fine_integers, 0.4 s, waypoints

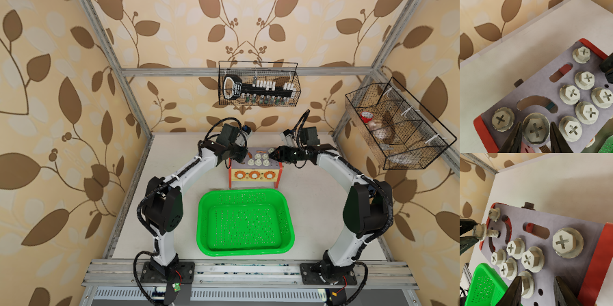R 435 -129 178, 38 69 -62, 30 -72 -62, 34. L 448 10 205, 55 -48 -68, -65 -76 1, 30. Camera -112 57 875, 63 2 -77, 1 -100 -1
43518,-12862,17838,-23050,-1766,-6123,3413,44751,963,20458,24830,-9199,10766,3043

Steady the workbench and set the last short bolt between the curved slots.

42132,-13349,15239,-23646,-1267,-5118,3414,44860,1122,19553,24858,-9172,10746,0
